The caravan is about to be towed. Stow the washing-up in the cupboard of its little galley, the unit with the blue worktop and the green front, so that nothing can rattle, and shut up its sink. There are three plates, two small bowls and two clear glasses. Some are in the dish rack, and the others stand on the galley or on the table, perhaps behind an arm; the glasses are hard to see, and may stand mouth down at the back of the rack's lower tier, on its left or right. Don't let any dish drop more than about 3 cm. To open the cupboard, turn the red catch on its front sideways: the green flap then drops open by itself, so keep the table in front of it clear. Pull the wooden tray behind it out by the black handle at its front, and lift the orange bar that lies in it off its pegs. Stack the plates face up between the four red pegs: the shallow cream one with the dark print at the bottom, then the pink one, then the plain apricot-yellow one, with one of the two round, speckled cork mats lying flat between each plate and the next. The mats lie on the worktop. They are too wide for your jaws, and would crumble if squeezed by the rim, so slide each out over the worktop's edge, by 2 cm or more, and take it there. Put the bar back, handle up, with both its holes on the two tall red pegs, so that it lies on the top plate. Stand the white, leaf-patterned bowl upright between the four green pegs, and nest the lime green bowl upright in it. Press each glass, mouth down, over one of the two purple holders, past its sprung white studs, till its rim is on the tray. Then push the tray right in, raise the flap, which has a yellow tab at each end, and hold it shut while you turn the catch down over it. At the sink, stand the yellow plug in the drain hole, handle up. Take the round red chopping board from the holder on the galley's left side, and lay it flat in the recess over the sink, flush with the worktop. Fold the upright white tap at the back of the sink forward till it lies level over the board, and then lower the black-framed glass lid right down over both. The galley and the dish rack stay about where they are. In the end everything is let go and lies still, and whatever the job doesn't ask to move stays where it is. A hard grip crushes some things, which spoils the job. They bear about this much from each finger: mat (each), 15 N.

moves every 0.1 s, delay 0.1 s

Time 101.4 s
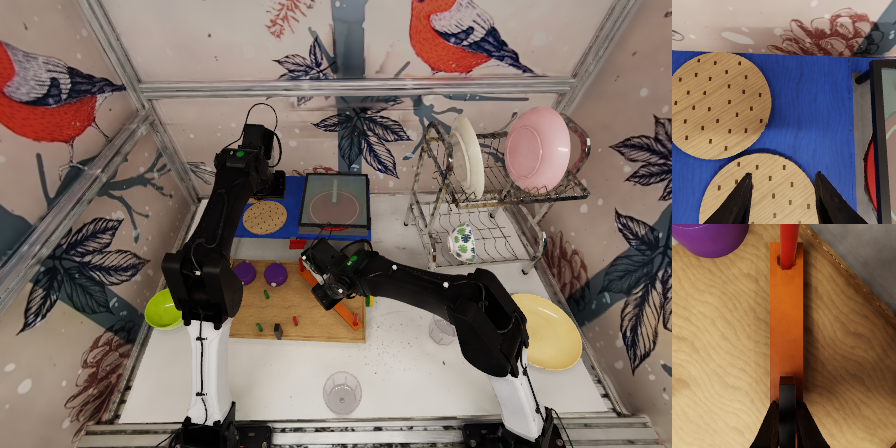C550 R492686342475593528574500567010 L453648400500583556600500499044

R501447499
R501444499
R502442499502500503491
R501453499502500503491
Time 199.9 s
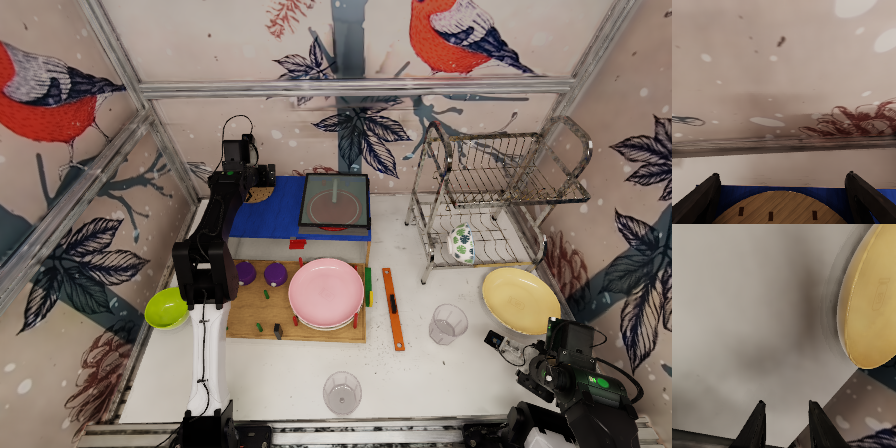C550 R611688297529589536554454570027 L436660433502558582600500498089

L499510472485500500500
L499511471485500500500
L499511471485500500500
L498511471485500500500
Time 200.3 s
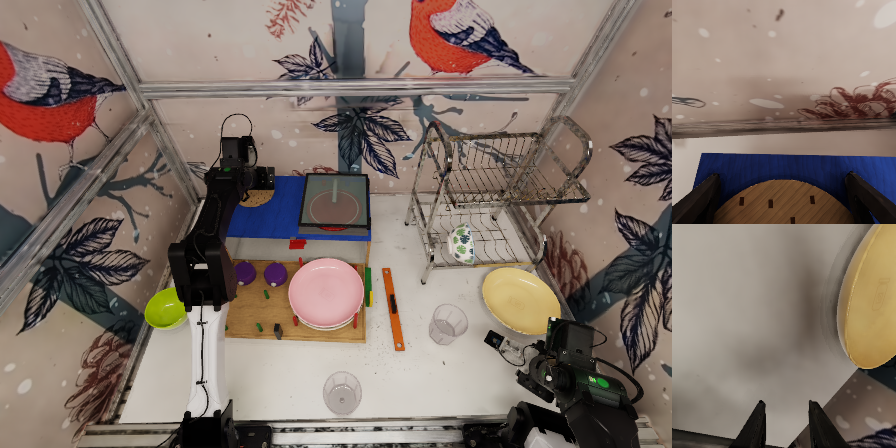C550 R611688297529589536554454570027 L436660427502565576600500498089

L498511471485500500500
L497511471486500500500
L497510470486500500500
L497510469486500500500
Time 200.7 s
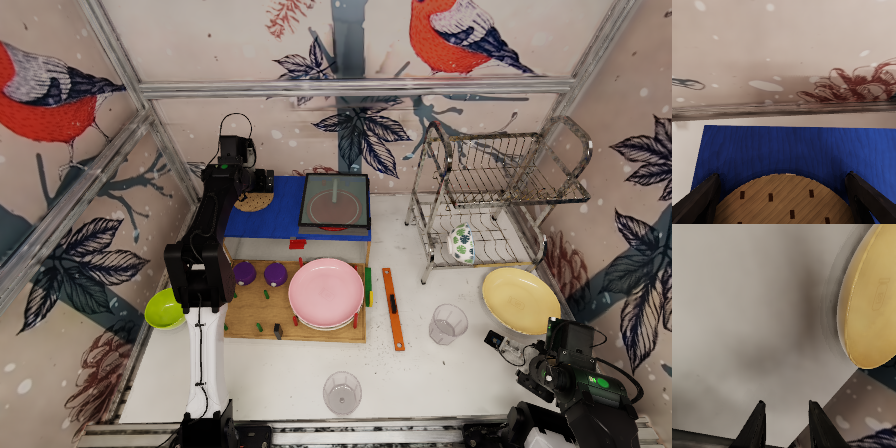C550 R611688297529589536554454570027 L436660421502571570600500497089

L497510483491499500500
L497509496496499500500
L497508507501499500500
L498508514504499500500
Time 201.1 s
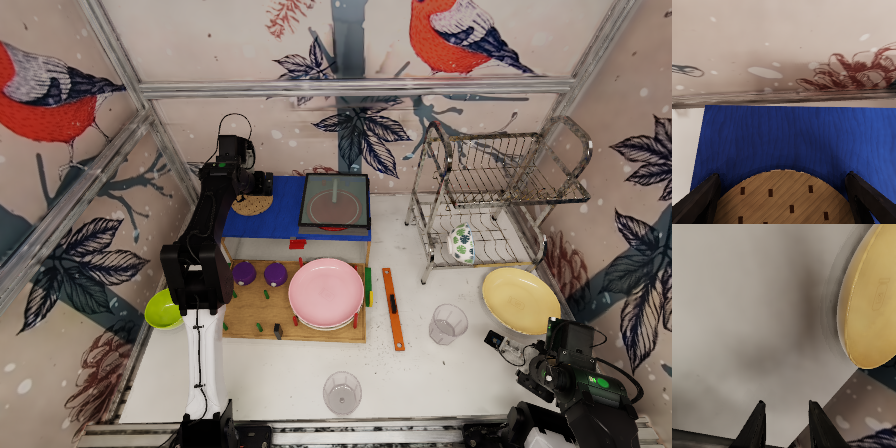C550 R611688297529589536554454570027 L436660418502574567600500497089

L498507520507499500500
L498507527509499500500
L498506526509499500500
L498506522508499500500
L498506517506499500495
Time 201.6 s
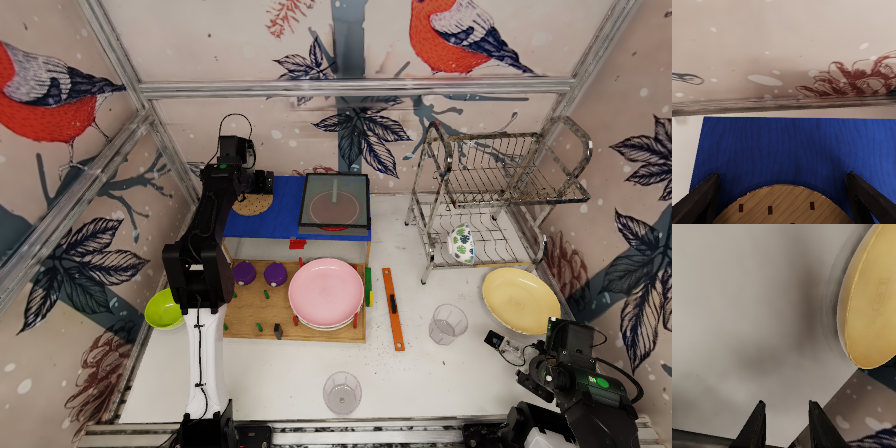C550 R611688297529589536554454570027 L436660421502572570600500497089

L498506515505499500495
L498506514504499500494
L498506513504499500494
L498506512503499500494
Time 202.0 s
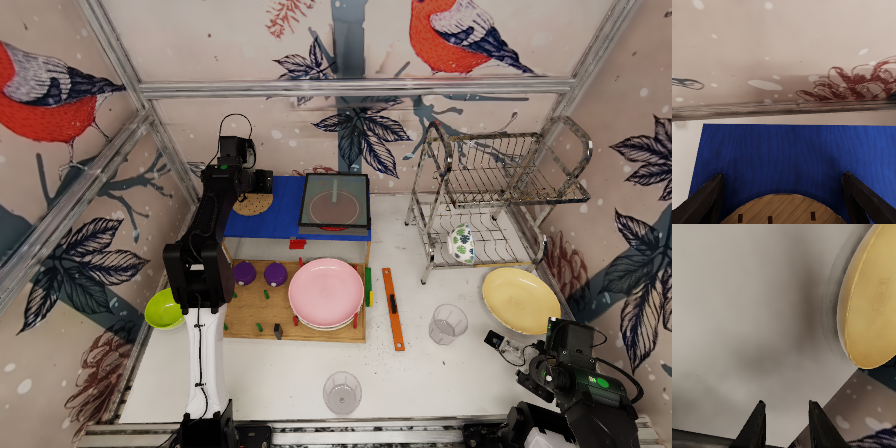C550 R611688297529589536554454570027 L436660422503570571600500497082

L498506510502499500494
L498506509502499500494
L498506506501499500494
L498506503500499500494
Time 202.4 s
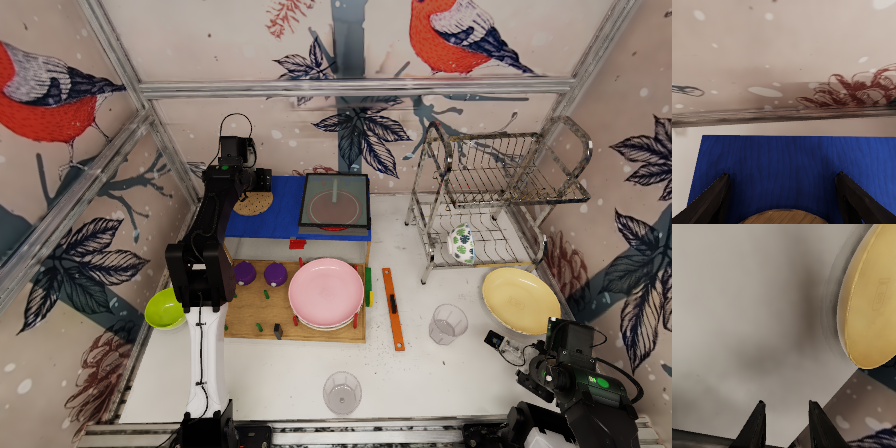C550 R611688297529589536554454570027 L436660424503568573600500497073

L499506501500499500494
L499506501499499500494
L499506500499499500494
L499506499498499500494
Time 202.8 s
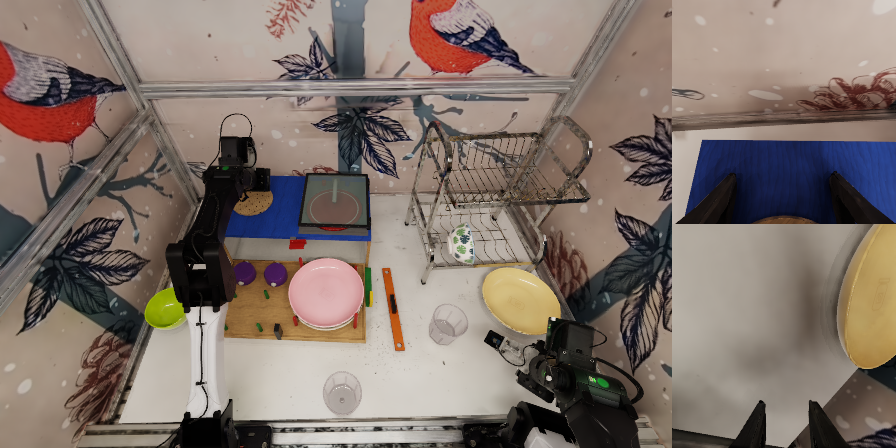C550 R611688297529589536554454570027 L436660425502567574600500497064

L499506498498499500494
L499506498498500500494
L499506498498500500494
L499506497498500500494
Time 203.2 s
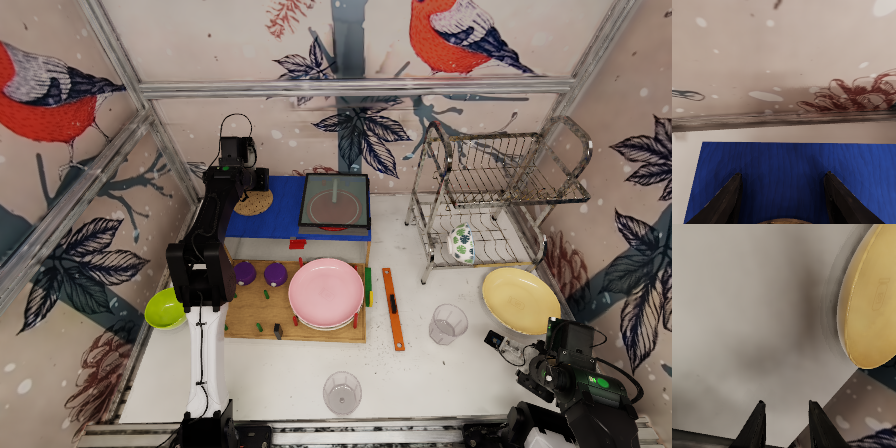C550 R611688297529589536554454570027 L436660425502567574600500497057

L499506497498500500494
L499506497497500500494
L499506497497500500494
L499506496497500500494
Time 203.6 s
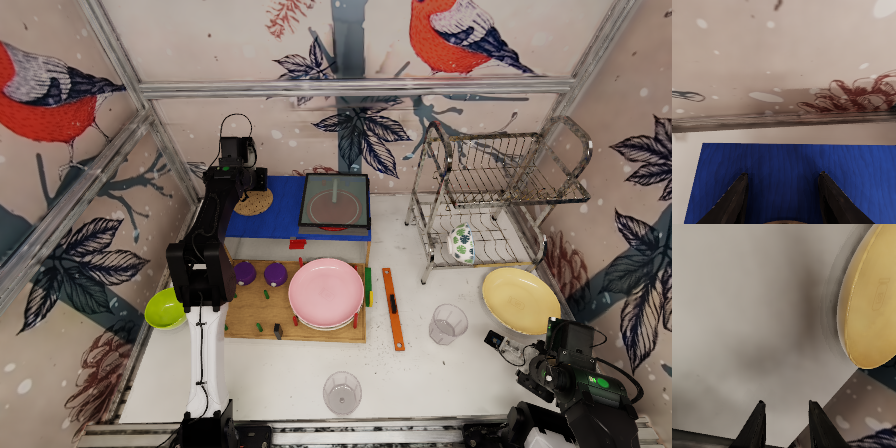C550 R611688297529589536554454570027 L436660426502567574600500497048

L499506496497500500494
L500506496497500500494
L500506496497500500494
L500506496497500500494
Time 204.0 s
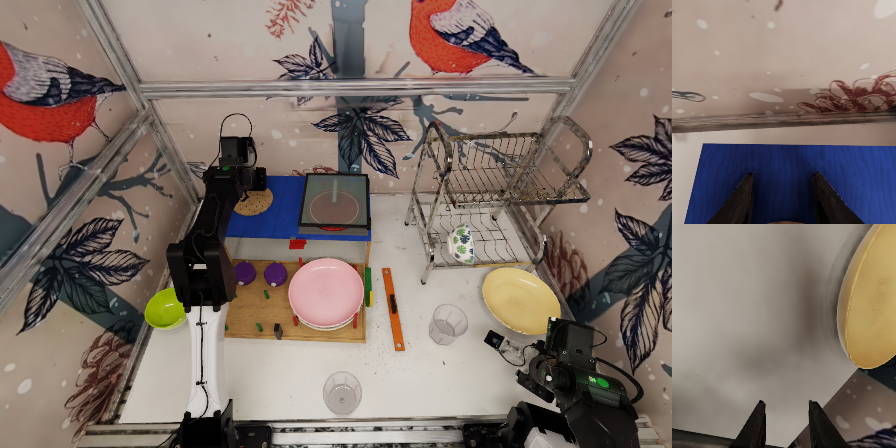C550 R611688297529589536554454570027 L436660426502567575600500497039

L500506496497500500494
L500506496497500500494
L500506496497500500495
L500506496
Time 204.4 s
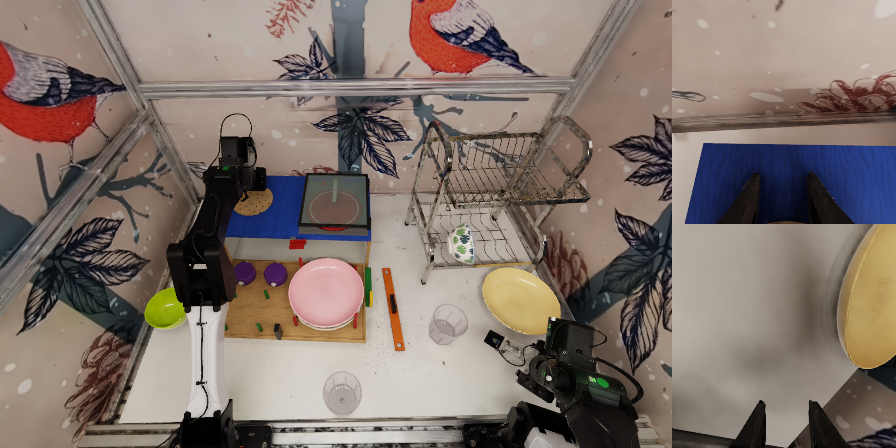C550 R611688297529589536554454570027 L436660426502567574600500497032

L500506496
L500506496
L500506496
L500508491495500500500
L500509485492500500500
L499510480489500500500
L499509475488500500500
L499509470486500500500
L499509465484500500500
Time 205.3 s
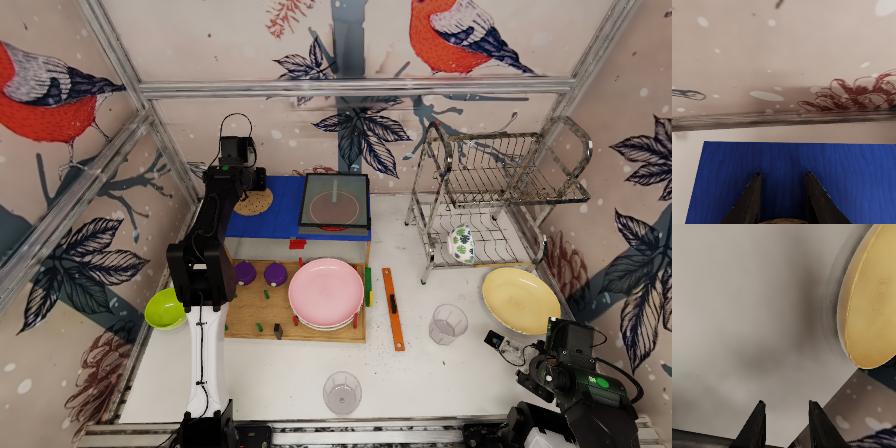C550 R611688297529589536554454570027 L436660425502567574600500497030

L498510462482500500500
L498510460482500500500
L498509459481500500500
L498510458481500500500
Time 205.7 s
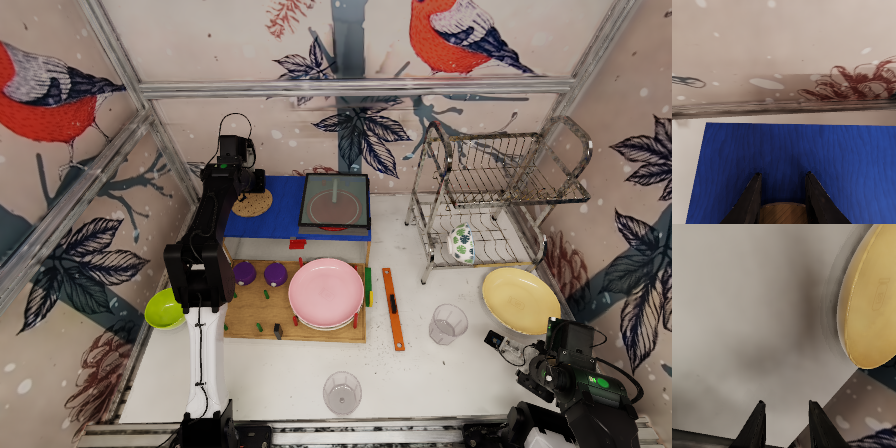C550 R611688297529589536554454570027 L435660421502572569600500498030

L498510457481500500500
L498510456480500500500
L498510455480500500500
L498510455480500500500
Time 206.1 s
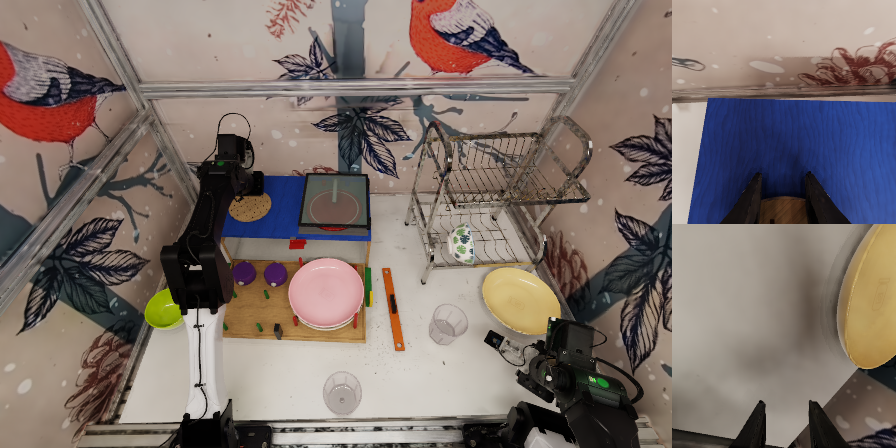C550 R611688297529589536554454570027 L435660416502577564600499498030

L498510454480500500500
L498511453480500500500
L498511458482500500500
L498511459483500500500
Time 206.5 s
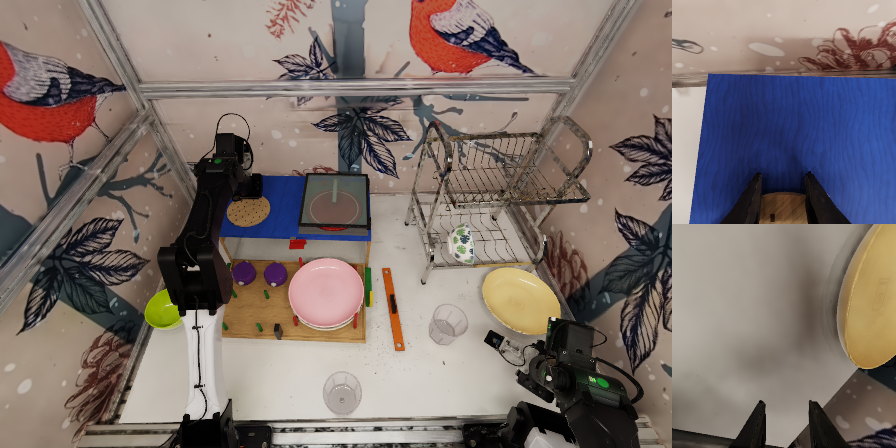C550 R611688297529589536554454570027 L435660410502581558600499498030

L498511460483500500500
L498511460483500500500
L498511464484500500500
L498510463484500500500
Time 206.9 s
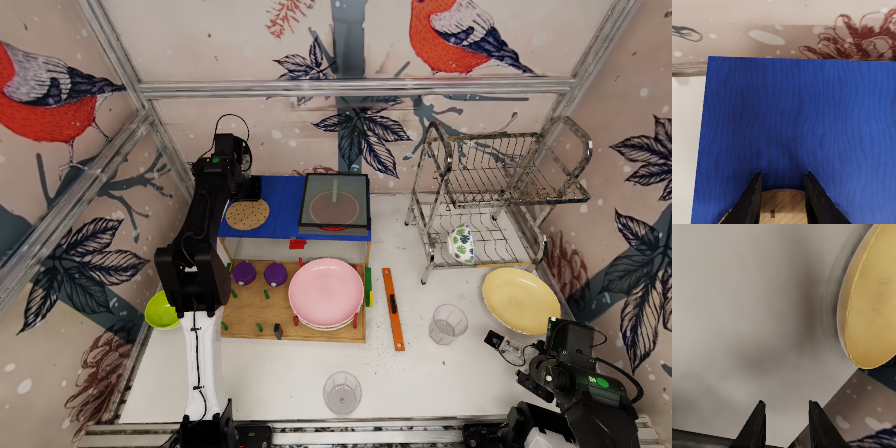C550 R611688297529589536554454570027 L435660408502583556600499498030

L498510462483500500500
L498510460482500500500
L498510460482500500500
L498510463484500500500
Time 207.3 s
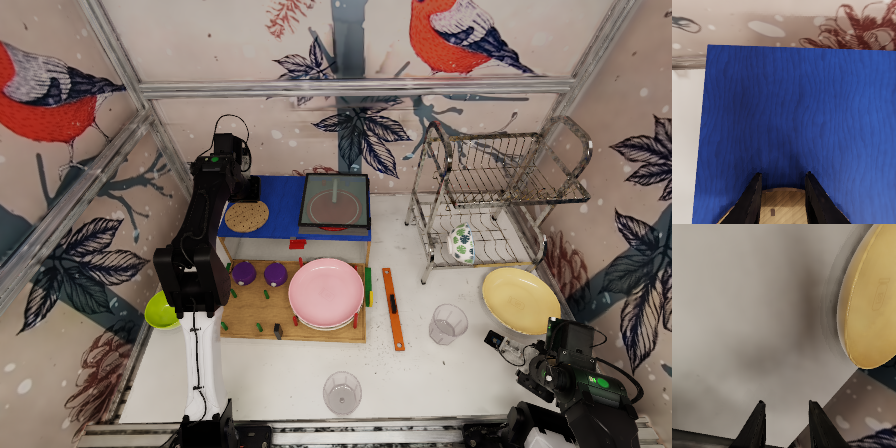C550 R611688297529589536554454570027 L435660406502585553600499498030

L498510467486500500500
L498510468486500500500
L498510469486500500500
L498510470487500500500
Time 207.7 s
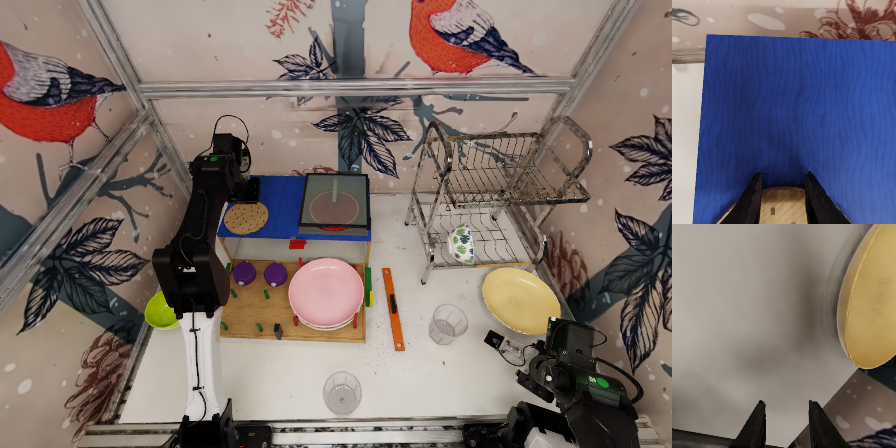C550 R611688297529589536554454570027 L435660404502586551600499498030

L499510471487500500500
L499510471487500500500
L498510471487500500500
L498510471487500500500
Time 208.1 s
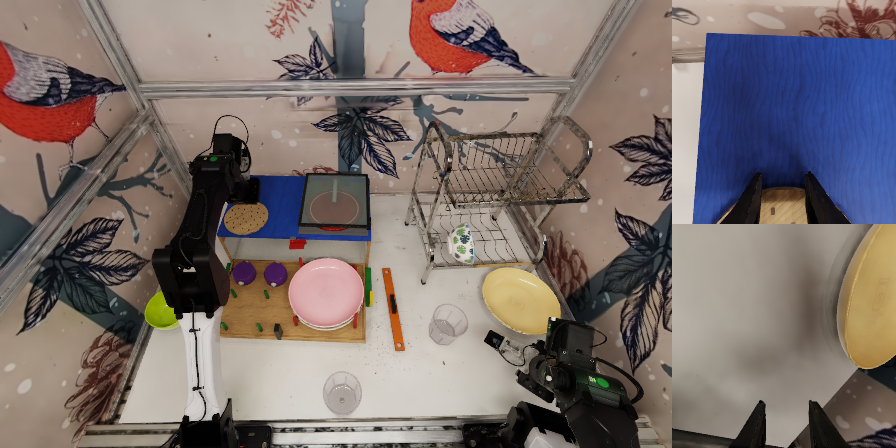C550 R611688297529589536554454570027 L435660404502586551600499498030

L499510471487501500500
L499510471487501500500
L499510471487500500500
L499510471487500500500
L499510471487500500500
L500500500500500500500
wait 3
L500499497
L500499497
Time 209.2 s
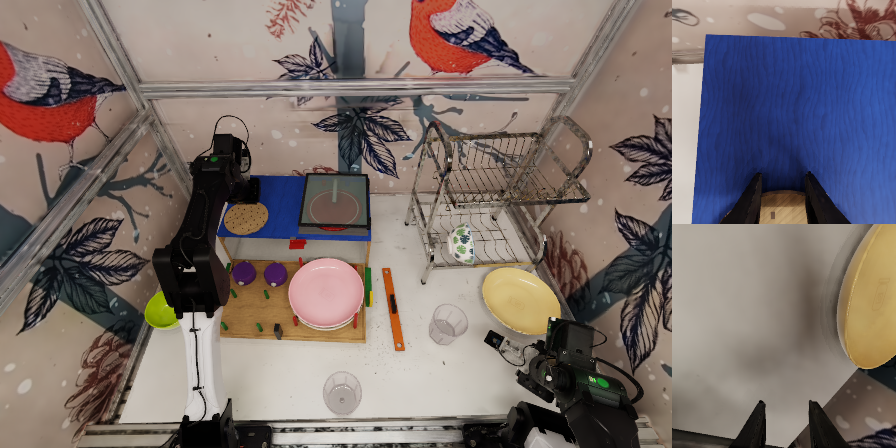C550 R611688297529589536554454570027 L435660405502586551600499498030

L500500494497500500500
L501502490496500500500
L500502486494500500500
L500503483492500500500
L500502483492500500500
L500503481491500500500
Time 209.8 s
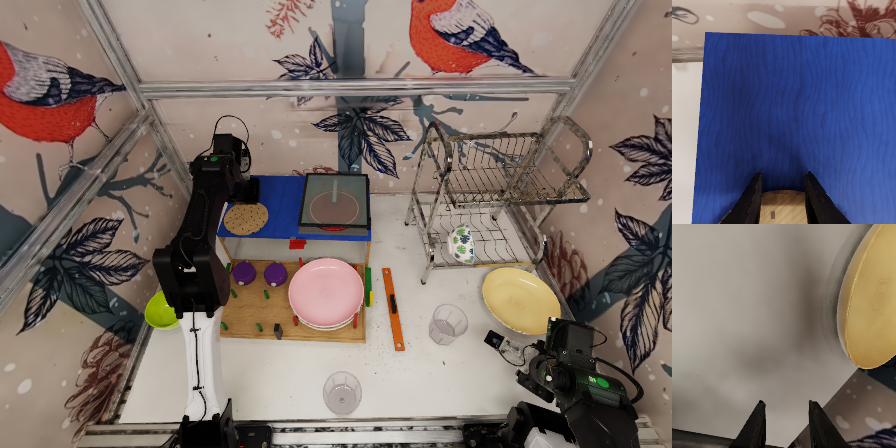C550 R611688297529589536554454570027 L435660404502587550600499498030

L500503482492501500500
L500503483493500500500
L499503482492500500500
L499503479491500500500
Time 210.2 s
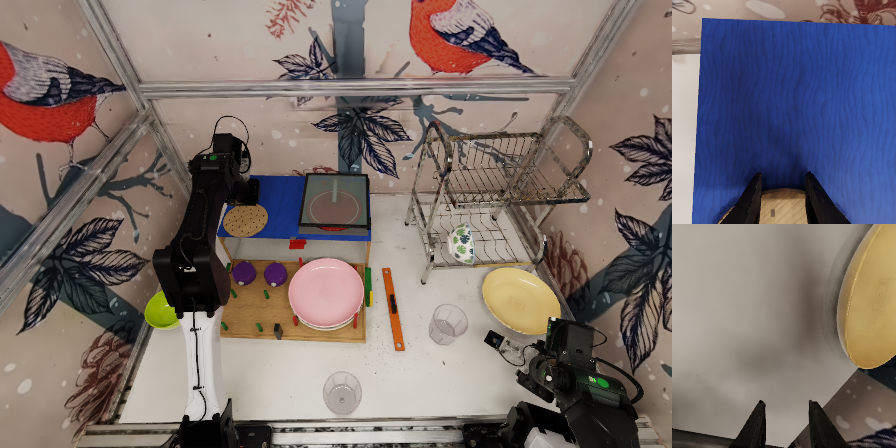C550 R611688297529589536554454570027 L435660402502588548600499498030

L499503477491500500500
L499503480492500500500
L499503481492500500500
L499503481492500500500
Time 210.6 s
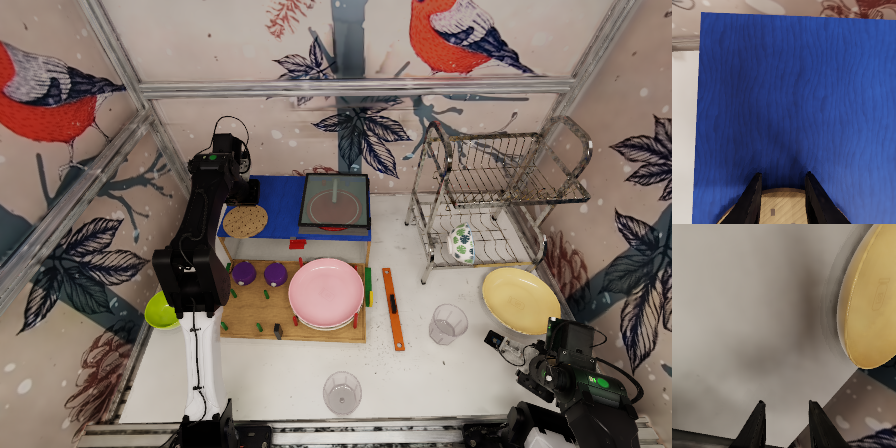C550 R611688297529589536554454570027 L435660401502588547600499498030

L499503481492500500500
L499503481492500500500
L499503481492500500500
L499503481492500500500
L499503481492500500500
L499503481492500500500
L499503481492500500500
L499503481492500500500
L499503481492500500500
L499503481492500500500
L499502482492500500500
L499501482492500500500
L499500483493500500500
L499500490496500500500
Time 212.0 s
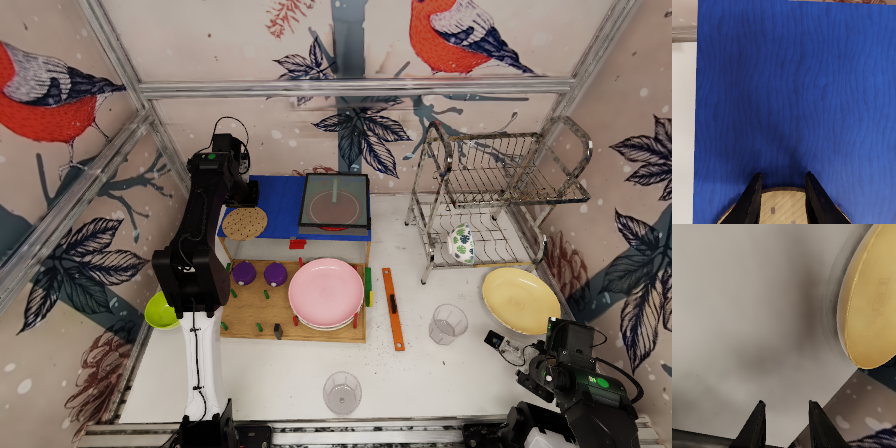C550 R611688297529589536554454570027 L435660399502590543600499498030

L500500493
L500500493
L500500493
L500500493
L500500493
L500500493
L499500493
L500500493
L500500494
L500500493
L500500493
L500500493
L500500493
L500499493
L500497492
L500491495501501500500
L500486497504501500500
L500477499509501500500
L500467500514501500500
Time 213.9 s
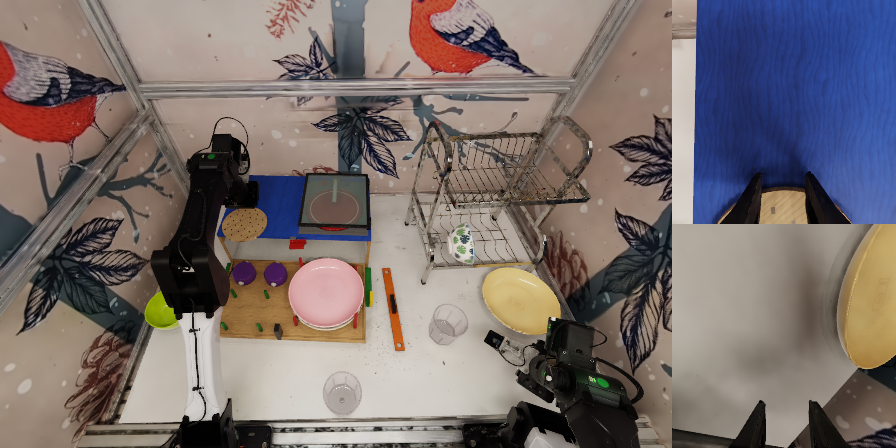C550 R611688297529589536554454570027 L435660398502590543600499498030

L500457503518500500500
L500448508523501500500
L500450513522501500500
L501450517521501500500
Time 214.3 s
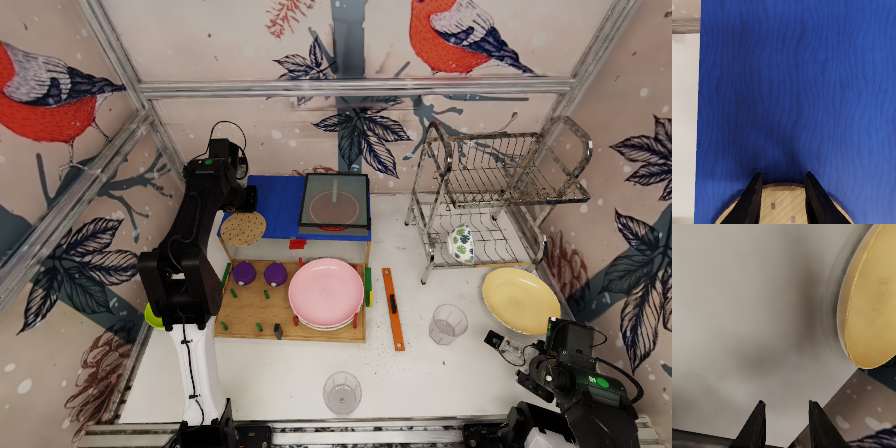C550 R611688297529589536554454570027 L434659394502589545600499498030

L501451520521501500500
L501451520520501500500
L501451520520501500500
L501451520520501500500
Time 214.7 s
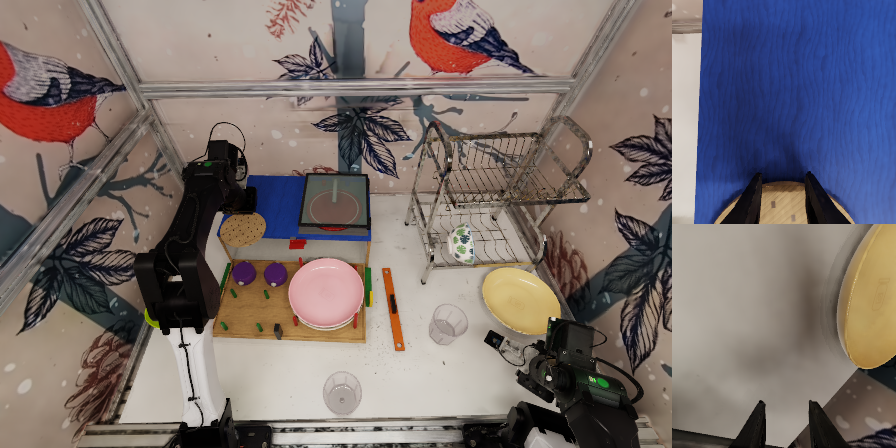C550 R611688297529589536554454570027 L434659393502589546600499498030

L501452520520501500500
L500454520519501501500
L500463519516500501500
L500477517512500500500
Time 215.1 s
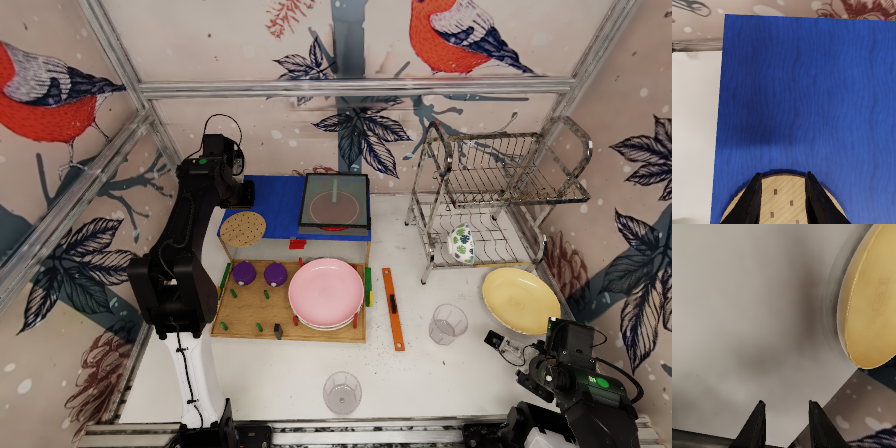C550 R611688297529589536554454570027 L434651394501585553600499498030

L500489515508500500500
L501493512506500500500
L501496508504500500500
L501498505
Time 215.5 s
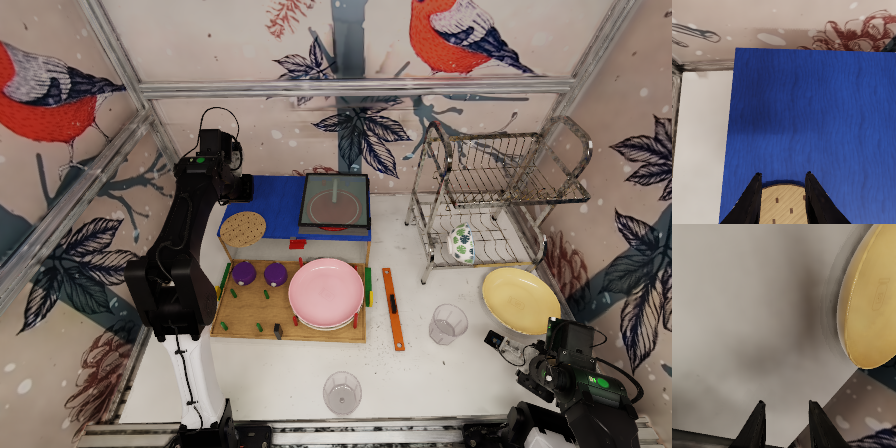C550 R611688297529589536554454570027 L434647398501580560600500498030

L501500502
hold
hold
L501502500
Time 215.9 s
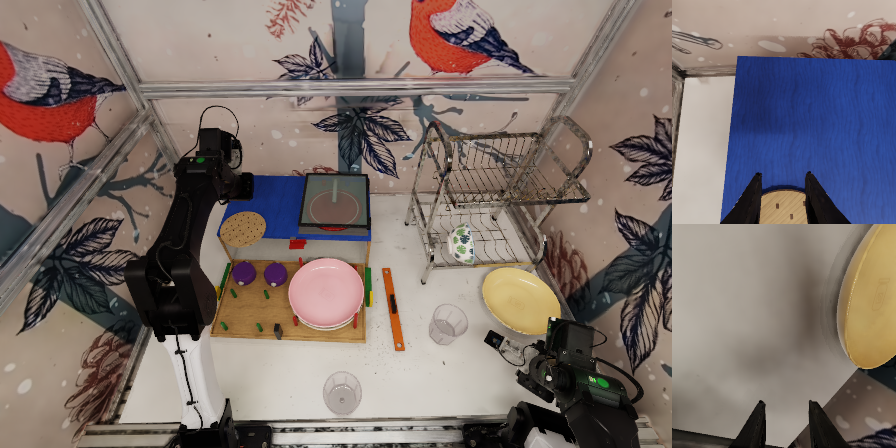C550 R611688297529589536554454570027 L434647398501579561600500498030

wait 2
L500502499
L500502499
L500502499
L500502499
R502498514501494499500 L507499500502496496500
R504496529501487499500 L514496501505492491500
R504495532501487499500 L513495501506492491500
R506493541504484499500 L517489498509491489500
R507493547507483499500 L519481498512489488500
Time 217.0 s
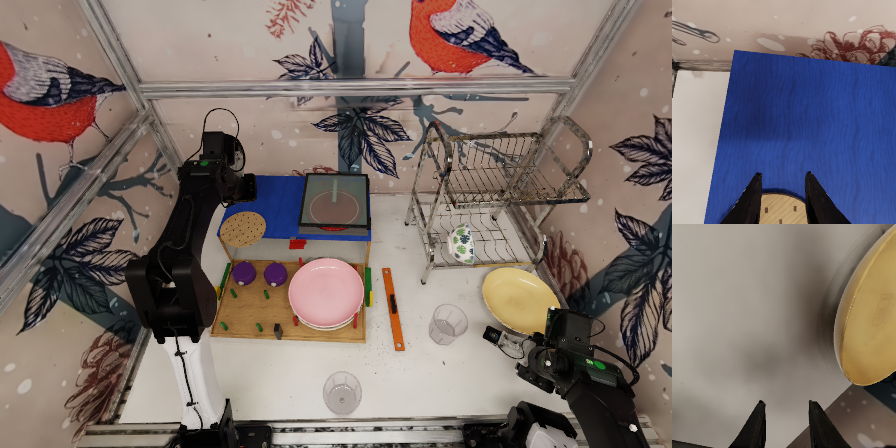C550 R611689302525590535548457577027 L436649398502578562600494504030

R507494544506484499500 L516479498512490488500
R504494532506488499500 L517475495513489486500
R502492520506492498500 L517476491514488484500
R501492512506495499500 L517477481513487481500
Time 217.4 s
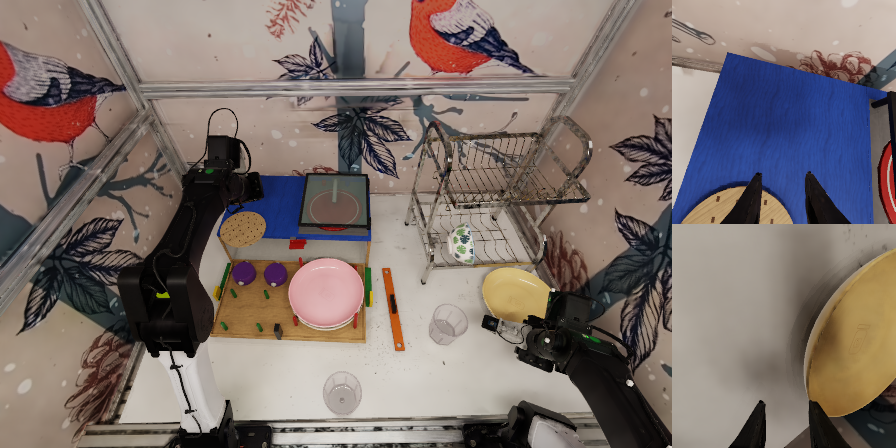C550 R613689312520590538539457582027 L441645396504572569597482513030

R501494507504497499500 L517474477515487479500
R500495505503498500500 L515474472515487478500
R500495504503499500500 L512476469515487477500
R500496504 L510482465515488477500
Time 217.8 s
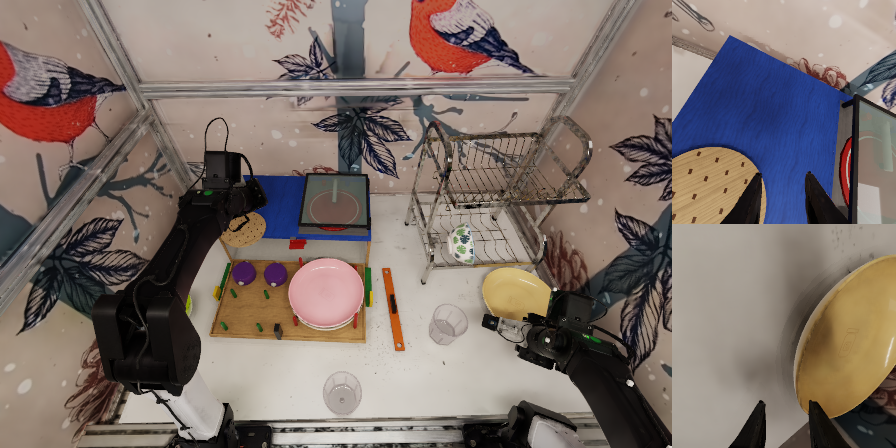C550 R613688314519589540536455582027 L446641386507564576590463523030

R500497503 L508487464514489477500
R500498502 L506491475511492482500
L504494477511493482500
L503500474511493482500
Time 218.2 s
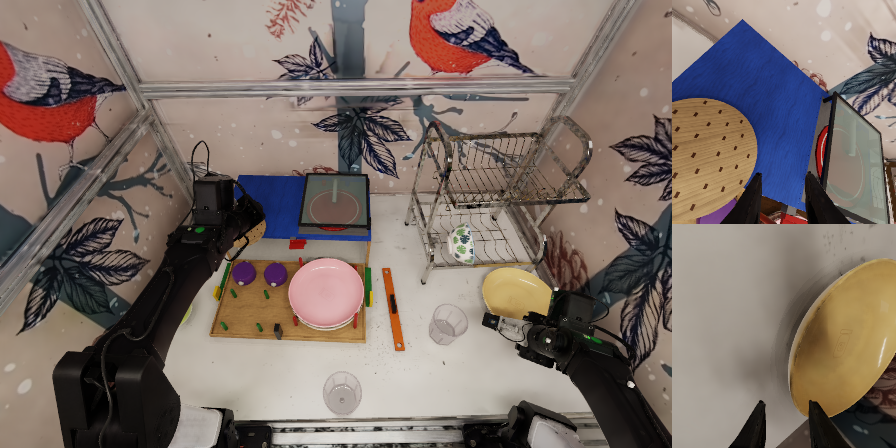C550 R613688314519589542536454581027 L447639374510555583578443527030

L502505474509495485500
L499505473510494484500
L498506475512493482500
L498509478510495484500
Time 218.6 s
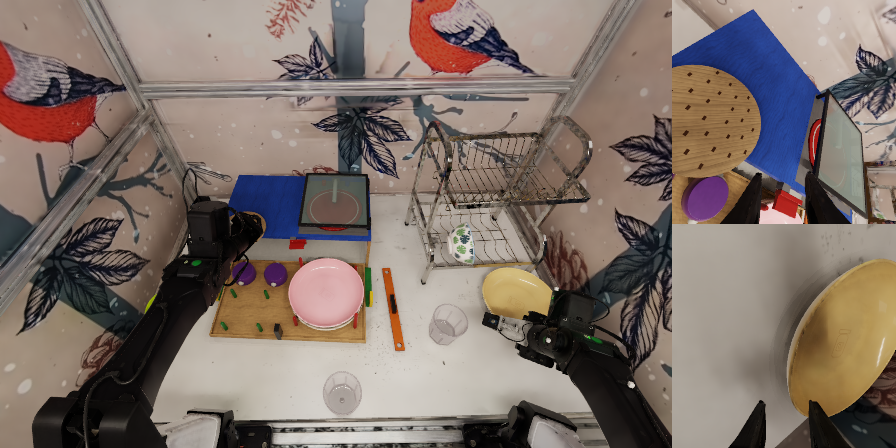C550 R613687315519588543536453581027 L448643364513547587567431528030

L495512479510494483500
L492512481512493481500
L491518480512492480500
L491517484513492480500
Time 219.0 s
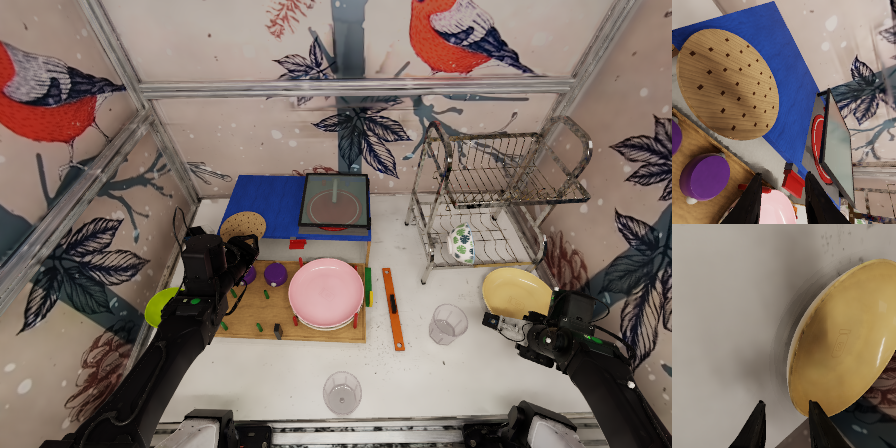C550 R613687315519588543536453581027 L446650355514540591552419528030

L490510492514492481500
L489505496515493482500
L488500501515493483500
L488499503515493484500
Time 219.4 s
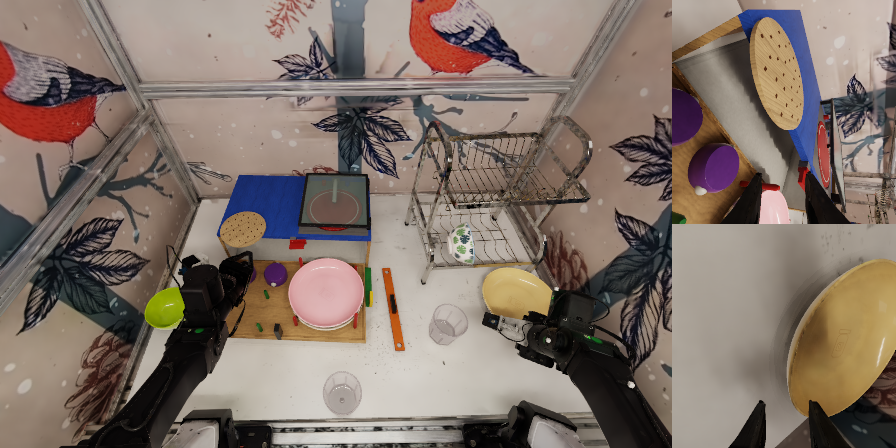C550 R613687315519588543536453581027 L442658351511529595532408525030

L489499506514494485500
L488498506514494485500
L488495507514495487500
L489493506513495489500
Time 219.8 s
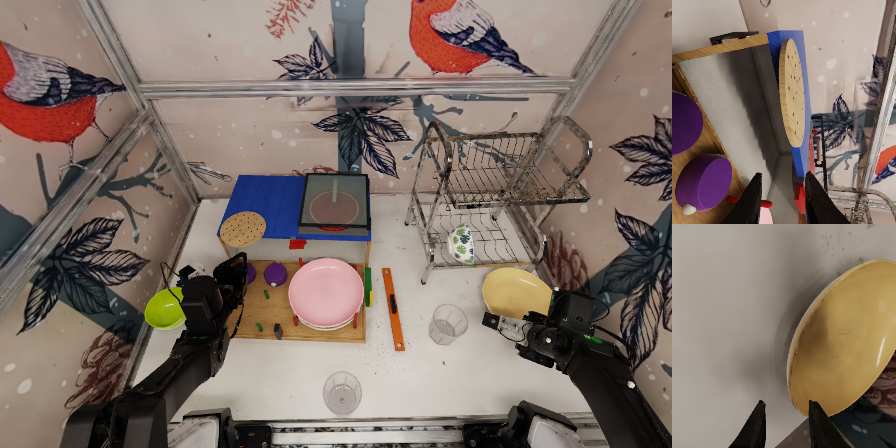C550 R613687315519588543536453581027 L439662353508522597518404520030

L491492505512496491500
L495491502510498494500
L494494500508498494500
L494497500507498494500
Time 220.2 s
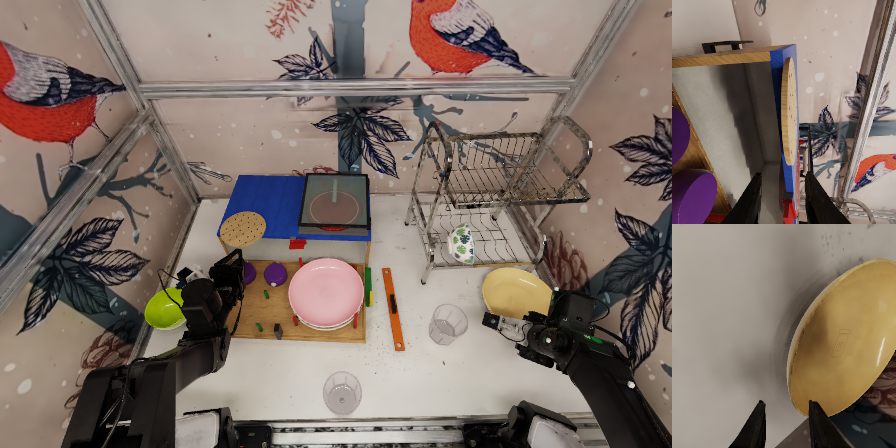C550 R613687315519588543536453581027 L437661356506514599509401513030

L493501500506497494500
L493503500506497494500
L494500498505498496500
L496498497505498497500
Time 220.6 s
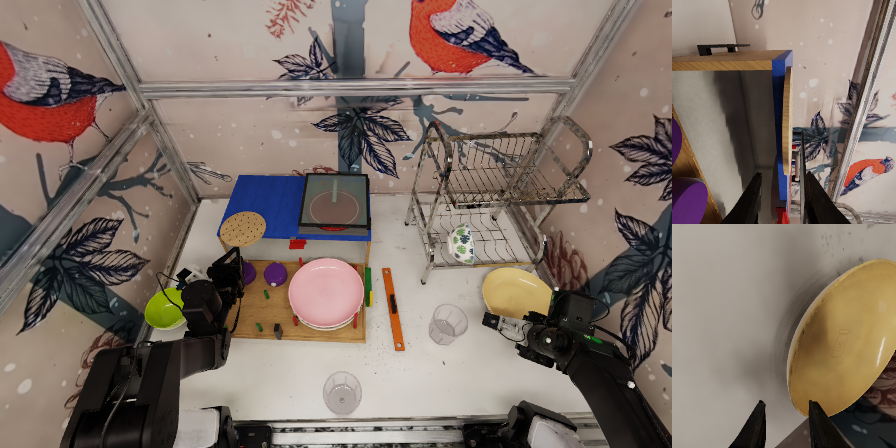C550 R613687315519588543536453581027 L435662357505510599503401510030

L498497496504499499500
L499500496
L499503495
L499503495
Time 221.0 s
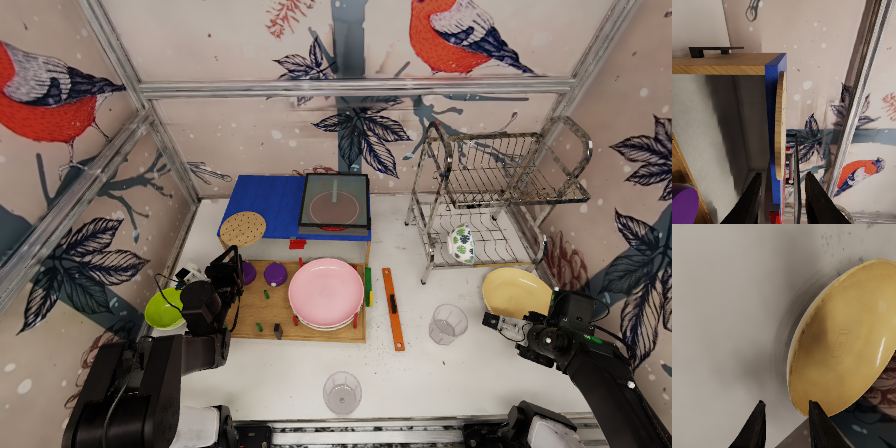C550 R613687315519588543536453581027 L435660358504506600501400506030

L499504496
L499501498
hold
hold
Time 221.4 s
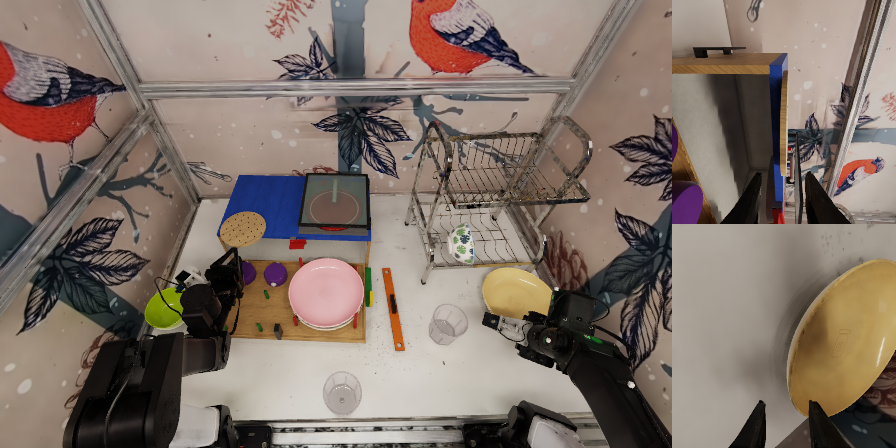C550 R613687315519588543536453581027 L434661357504506600501400506030

hold
hold
hold
L500501506
L501502512
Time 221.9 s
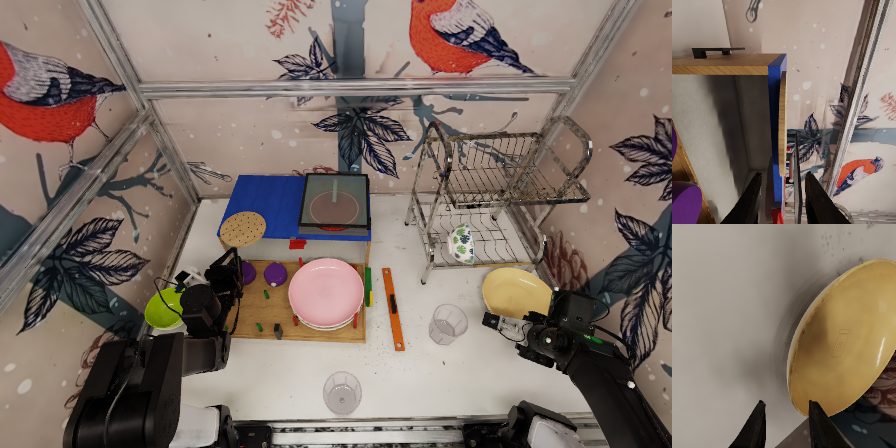C550 R613687315519588543536453581027 L434661357504506600501400506030

L501501512
L501495515
L500490515503499500500
L500490516503499500500
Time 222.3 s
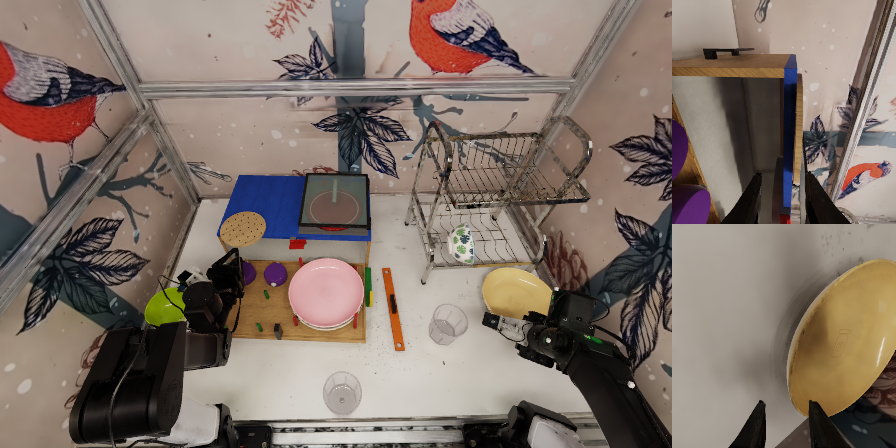C550 R613687315519588543536453581027 L434664359504509600501400509030

L500491513
L500492512
L500493513
L501494514
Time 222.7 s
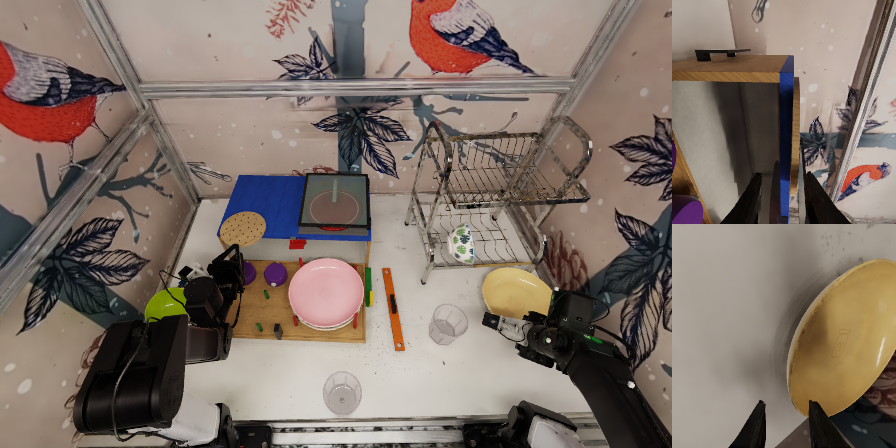C550 R613687315519588543536453581027 L434663361504508600500400508030

L501493515
L501492512
L500492509
L500493506
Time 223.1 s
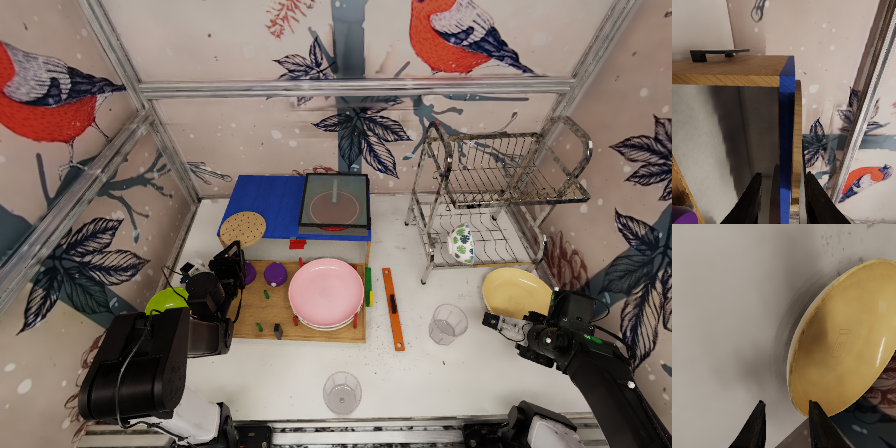C550 R613687315519588543536453581027 L434663364504508600500400508030

L501493506
L501493506
L501493506
L500494505
L500497503
